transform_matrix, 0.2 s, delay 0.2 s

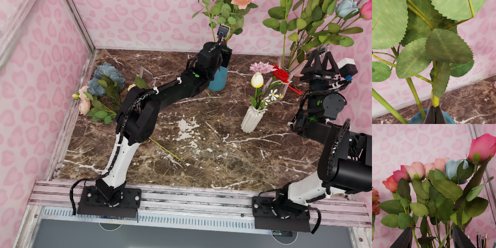R 427 -372 334, 89 -3 45, 10 -97 -24, 46. L 550 -75 252, 92 -37 -11, -37 -93 -5, 2. Camera -122 28 871, 46 3 -89, 6 -100 0
right matrix: -0.445 0.095 0.890 0.427 -0.259 -0.965 -0.027 -0.372 0.857 -0.243 0.455 0.334; gripper: 0.046
left matrix: 0.081 -0.375 0.923 0.550 -0.083 -0.926 -0.369 -0.075 0.993 -0.047 -0.106 0.252; gripper: 0.002

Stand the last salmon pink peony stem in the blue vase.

right matrix: -0.446 0.093 0.890 0.427 -0.258 -0.966 -0.028 -0.372 0.857 -0.242 0.455 0.334
left matrix: 0.050 -0.405 0.913 0.554 -0.046 -0.914 -0.403 -0.076 0.998 -0.021 -0.065 0.248; gripper: 0.000
